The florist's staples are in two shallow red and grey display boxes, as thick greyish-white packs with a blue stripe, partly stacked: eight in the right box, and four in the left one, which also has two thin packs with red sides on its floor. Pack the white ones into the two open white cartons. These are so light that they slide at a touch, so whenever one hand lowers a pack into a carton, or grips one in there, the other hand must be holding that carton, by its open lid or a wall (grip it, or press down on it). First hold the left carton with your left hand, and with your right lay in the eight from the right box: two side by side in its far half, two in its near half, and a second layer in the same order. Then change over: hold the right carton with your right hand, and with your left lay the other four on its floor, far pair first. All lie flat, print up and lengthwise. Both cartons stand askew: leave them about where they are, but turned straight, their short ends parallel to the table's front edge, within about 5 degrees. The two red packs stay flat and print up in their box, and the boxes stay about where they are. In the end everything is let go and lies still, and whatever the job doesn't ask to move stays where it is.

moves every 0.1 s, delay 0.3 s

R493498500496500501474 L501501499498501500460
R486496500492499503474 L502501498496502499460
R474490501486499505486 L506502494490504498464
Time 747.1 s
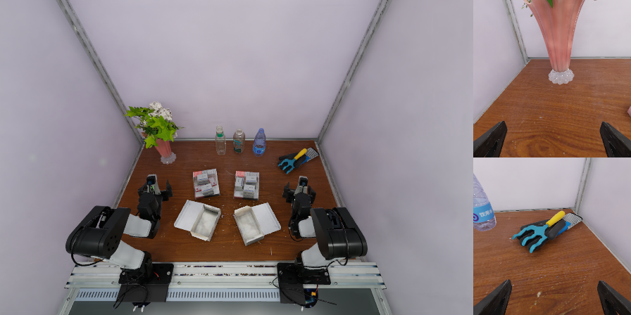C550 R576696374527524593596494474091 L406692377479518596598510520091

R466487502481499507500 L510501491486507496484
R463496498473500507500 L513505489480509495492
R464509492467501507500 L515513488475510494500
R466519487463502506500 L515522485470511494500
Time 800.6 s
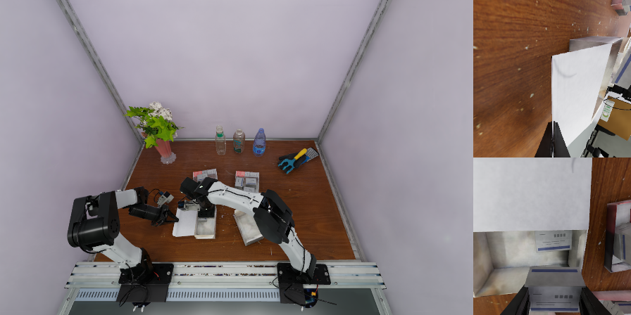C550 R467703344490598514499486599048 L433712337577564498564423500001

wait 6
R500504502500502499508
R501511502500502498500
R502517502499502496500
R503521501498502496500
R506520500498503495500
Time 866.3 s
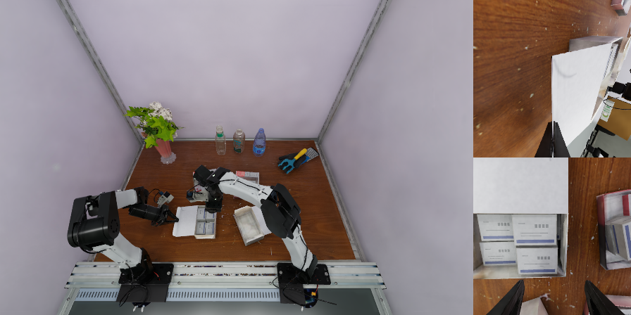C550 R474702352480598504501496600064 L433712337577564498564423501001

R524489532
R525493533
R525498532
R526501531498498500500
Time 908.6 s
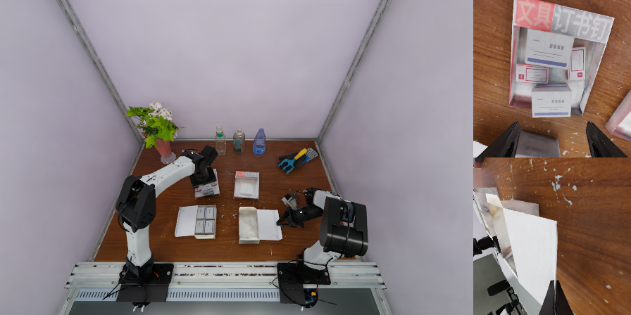C550 R546711331426567497567574495001 L462700378498597522593493535064

R502504500 L502518502497502502500
R503504500 L502517502497502502500
R502502500 L502515502497502502500
L502514501498501502500
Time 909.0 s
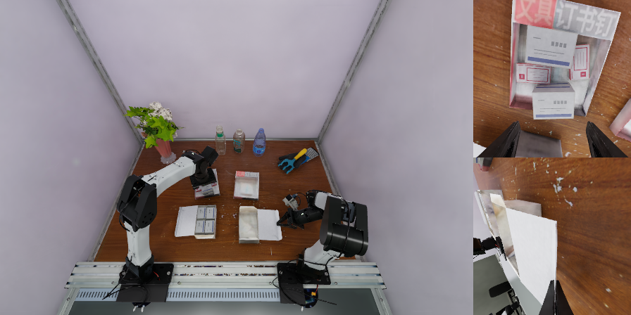C550 R546712331424565499565576497001 L462701378498598521594495534064

L502511502
L502509502
L502509502
L502509502
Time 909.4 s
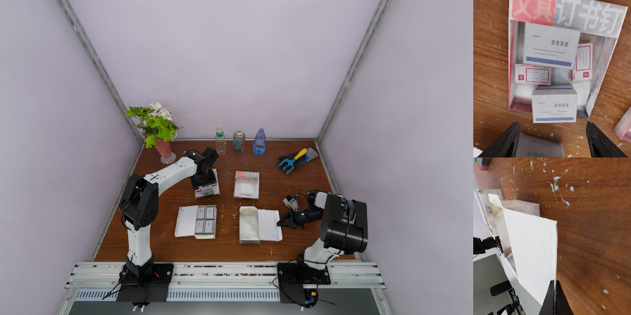C550 R546712331424565499565576497001 L462703378497598520594496534064

L502508502
L502505502
L502501502
L501498502
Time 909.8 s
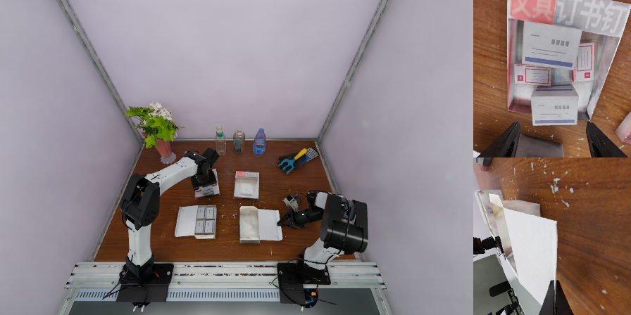C550 R546712331424565500565576498001 L462705378496598519594497534064

L500498502
L500498501
L500498501
L500498501
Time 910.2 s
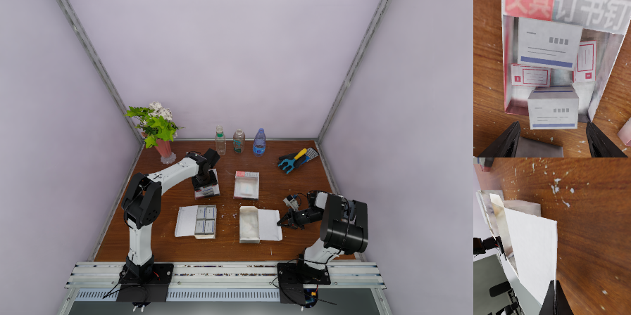C550 R546712331424564500564576498001 L462706378496598519594497533064

L500498501
L500498501
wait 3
L500503500499500500500
L500507500
L500511500498500500500
L500514500497500501500
L500516499496500501500
L499515499496500501500
L500512500
L500509500
L500508500498500500500
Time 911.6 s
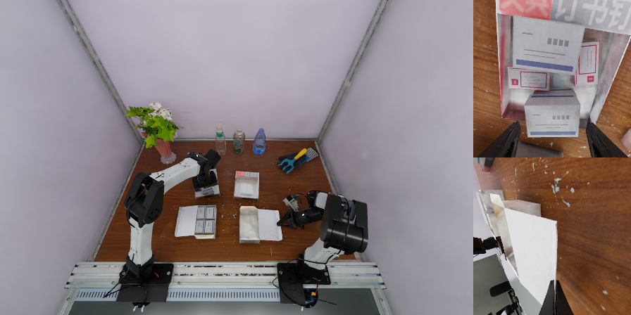C550 R546712331424564500564576498001 L462709378495598517594499533064

L500509499
L499508499
L499506499
L499505499
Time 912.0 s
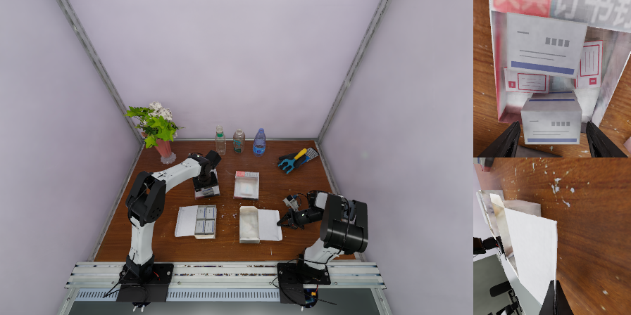C550 R546712331424564500564576498001 L463711378494598517594500533064

L500504499
L500504499
L500504499
L500503499
hold
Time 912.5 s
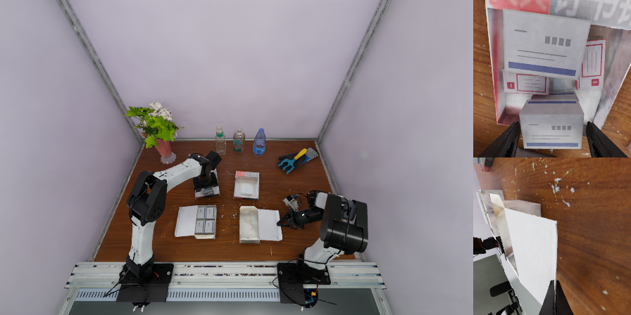C550 R546712331424564500564576498001 L462712378494599516594501533064

hold
hold
hold
L500500499500500500480
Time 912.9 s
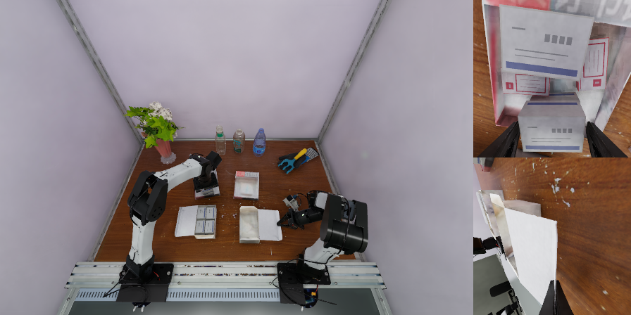C550 R546712331424564500564576498001 L463712378494599515594501533064

L500500499500500500480
L499500499500500500488
hold
hold
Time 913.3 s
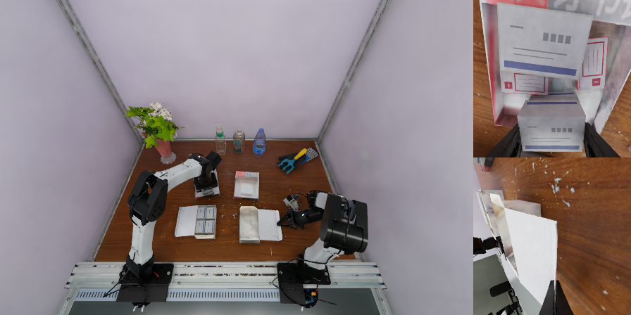C550 R546712331424564500564576497001 L463712378494599515594500533048

hold
L499494499501500500481
L499488499502500499490
L499476499504500498490
L499465499506500497490
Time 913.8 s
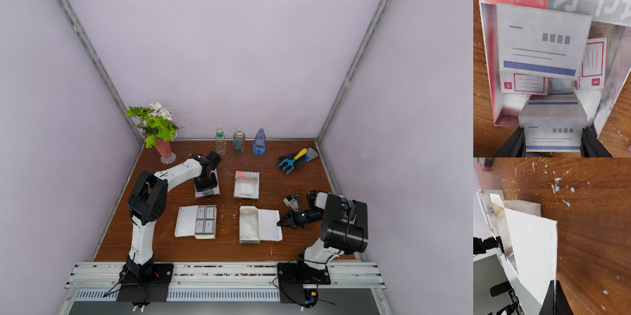C550 R546712331424564500564576497001 L463712378495599515595500533047

L500460499507506497490
L500461499506513498490
L503466495504520500490
L506470492503524502490
